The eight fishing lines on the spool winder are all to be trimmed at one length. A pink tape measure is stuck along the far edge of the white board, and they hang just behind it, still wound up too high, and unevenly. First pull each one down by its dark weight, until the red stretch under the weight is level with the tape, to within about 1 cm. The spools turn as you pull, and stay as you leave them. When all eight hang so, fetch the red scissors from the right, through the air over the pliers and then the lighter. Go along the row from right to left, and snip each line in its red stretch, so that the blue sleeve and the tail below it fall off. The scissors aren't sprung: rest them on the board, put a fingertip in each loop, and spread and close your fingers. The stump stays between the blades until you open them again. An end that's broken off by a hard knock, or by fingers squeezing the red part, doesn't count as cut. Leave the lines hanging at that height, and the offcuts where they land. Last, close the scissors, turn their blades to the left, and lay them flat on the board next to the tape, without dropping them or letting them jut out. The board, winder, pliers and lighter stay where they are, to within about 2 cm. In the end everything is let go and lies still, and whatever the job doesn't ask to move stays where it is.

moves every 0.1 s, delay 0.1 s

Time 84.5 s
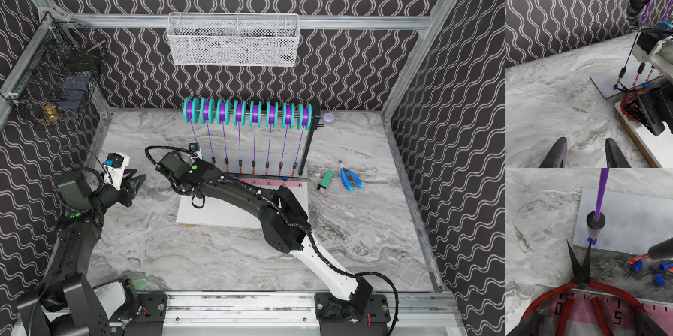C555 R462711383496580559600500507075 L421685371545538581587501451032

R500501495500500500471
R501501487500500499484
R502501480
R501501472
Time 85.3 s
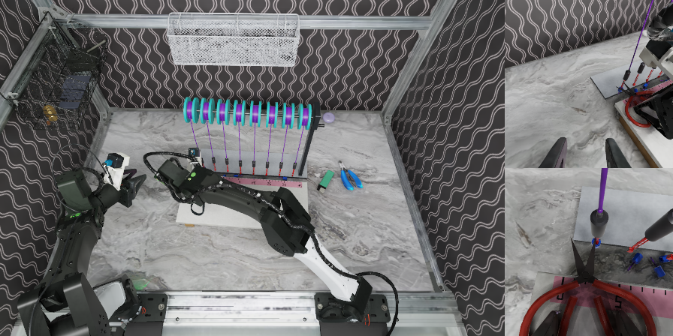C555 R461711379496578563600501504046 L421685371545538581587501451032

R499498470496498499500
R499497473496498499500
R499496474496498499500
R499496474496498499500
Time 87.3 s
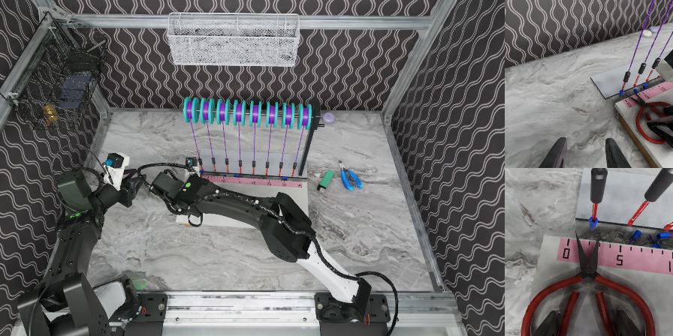C555 R461711371497579561600500504046 L421685371545538581587501451032

hold
hold
hold
hold
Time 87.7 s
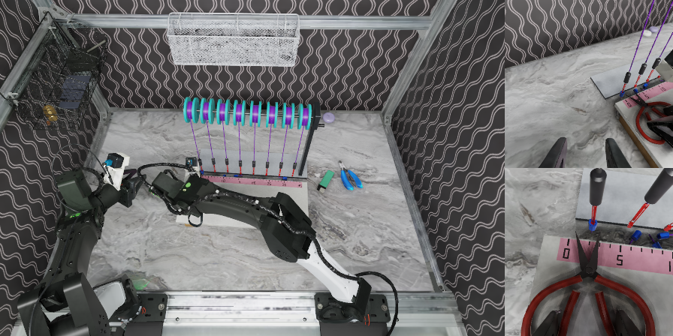C555 R461711371497579561600500504046 L421685371545538581587501451032

hold
hold
R502500509500499500530
R504499517499498500530
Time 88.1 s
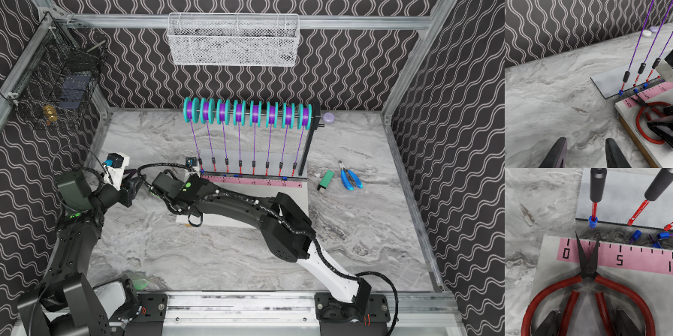C555 R461711371498579562600500504052 L421685371545538581587501451032

R503501522499497500516
R502501525
R501501526
R500503525
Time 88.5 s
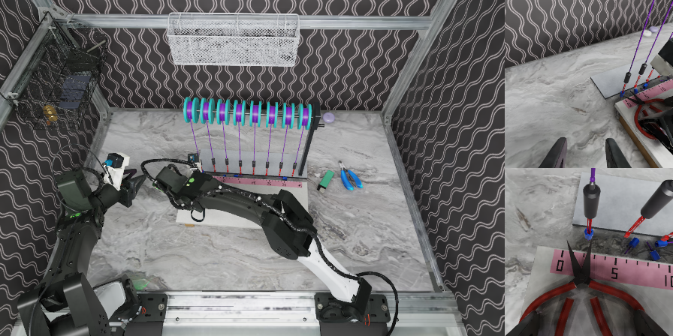C555 R463711374497579561600499506075 L421685371545538581587501451032

R497503519
R496504515
R496504515
R496504517
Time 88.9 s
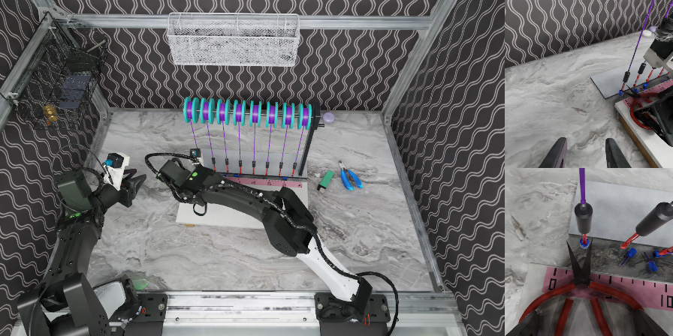C555 R464711378497580560600499506075 L421685371545538581587501451032

R497503519
R497502519
R498503516
R498503512
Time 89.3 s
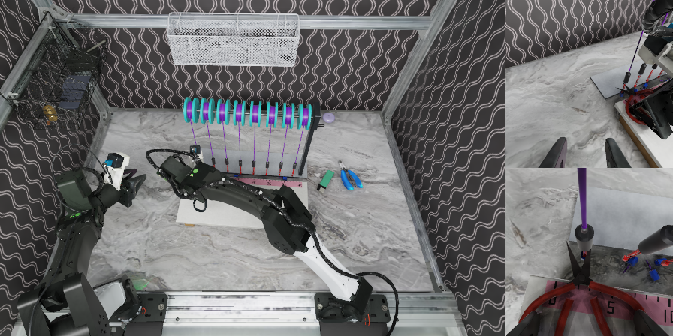C555 R463711381496579561600500507075 L421685371545538581587501451032

R498503509
R498502508
R498502508
R500500500
R500500500
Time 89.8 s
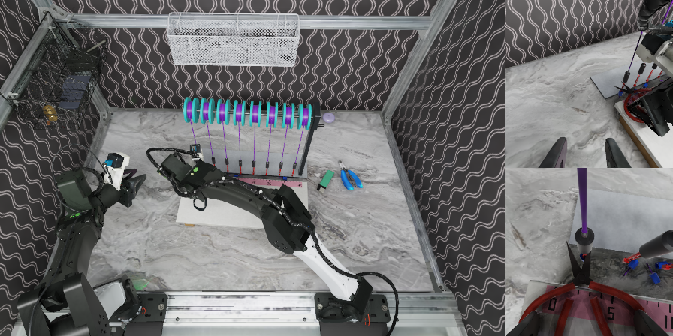C555 R463711382496579561600500507075 L421685371545538581587501451032

hold
hold
hold
hold
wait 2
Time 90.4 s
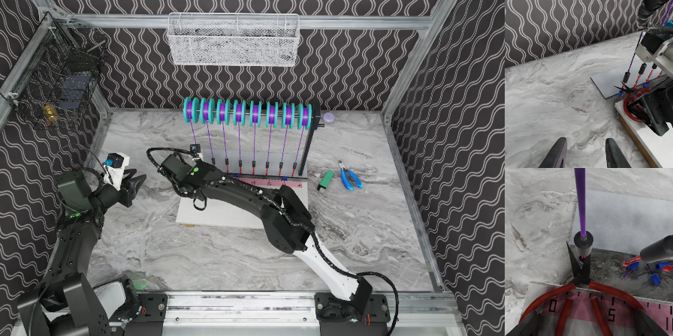C555 R463711382496579561600500507075 L421685371545538581587501451032

hold
hold
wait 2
R501500499499500500460
R501499499499500500460
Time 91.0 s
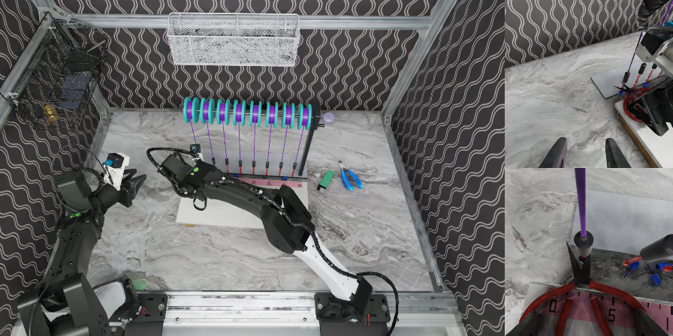C555 R463711382496579561600500507066 L421685371545538581587501451032

R502499499499500499460
R502499499500500499472
R502499499500500499481
R502499499500500499482
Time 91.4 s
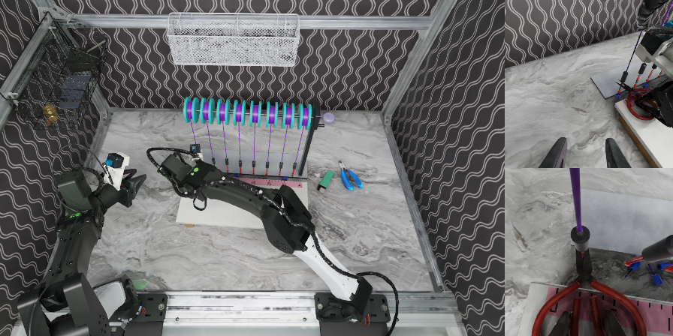C555 R463711382495579561600500507027 L421685371545538581587501451032

R502499499500500499482
R502499499500500499482
R501501497499500499514
R501502495498501499500
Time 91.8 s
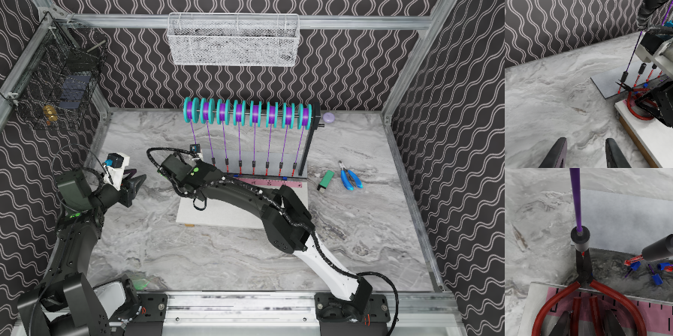C555 R463711382496579561600500507027 L421685371545538581587501451032

R500502488498501500520
R495503481498500502509
R494504473498499502521
R492503467497499502517
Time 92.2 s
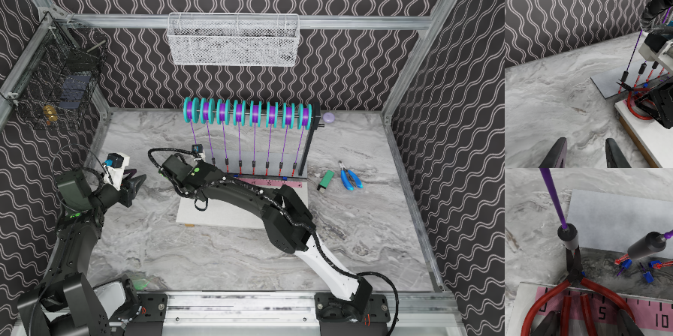C555 R466711381499579562600498504055 L421685371545538581587501451032

R489503470497498502509
R487503470497497502512
R490503472497498502511
R492504476497498502506
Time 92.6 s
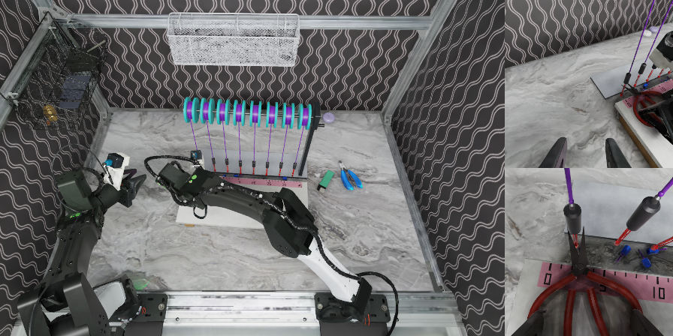C555 R465710375499578562600498504074 L421685371545538581587501451032

R493504477497498502500
R494503478497498502500
R498503481496498502500
R499502483497498502500
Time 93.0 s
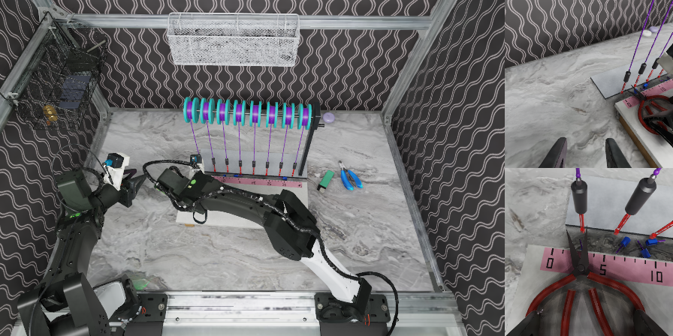C555 R465710372499578562600498504074 L421685371545538581587501451032

R501501485497498503500
R501500487497498503500
R501499489498498503500
R499498491498498503500
